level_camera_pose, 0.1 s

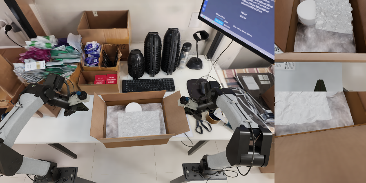R 229 755 367, -69 72 6, 10 1 100, 0. L -262 689 356, 69 72 4, 8 -3 -100, 0. Camera 911, -1 83 55, 100 1 0
R557689342431572506510501600000 L434672339569572504508497400000

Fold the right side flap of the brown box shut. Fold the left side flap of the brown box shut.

R549680342429570506511502599000 L438676338570571504507499400000
